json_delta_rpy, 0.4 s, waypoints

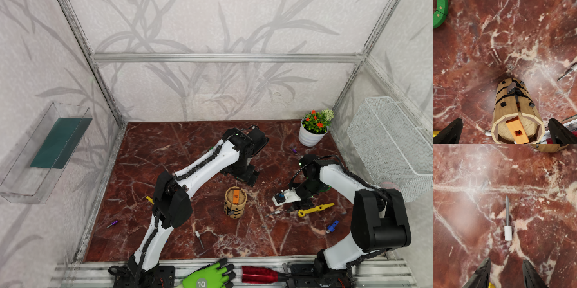R 233 -221 54, -12 40 -91, 96 28 0, 34. L 299 -25 156, 8 -7 -99, -50 -87 2, 92. Camera -124 66 885, 63 -1 -78, -1 -100 1

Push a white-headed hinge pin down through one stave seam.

{"right": {"position": {"x": 1.4, "y": 1.8, "z": 6.8}, "rotation": {"roll": 0.7, "pitch": 0.4, "yaw": 0.2}}, "left": {"position": {"x": -15.4, "y": -2.4, "z": -23.6}, "rotation": {"roll": 2.5, "pitch": 3.0, "yaw": 0.7}, "grip": 1.00}}
